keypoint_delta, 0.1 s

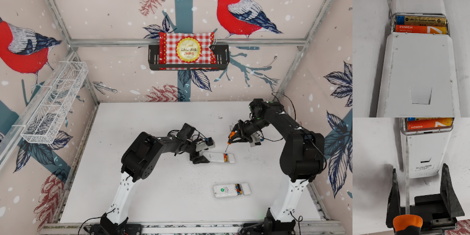R 263 754 497, -62 78 -4, -9 -12 -99, 23. L 159 867 475, 80 59 -4, -4 -2 -100, 72. Camera 885, 0 77 64, 100 0 0

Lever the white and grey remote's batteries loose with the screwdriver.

R500502500499499489501501511 L504503501500501504498503495
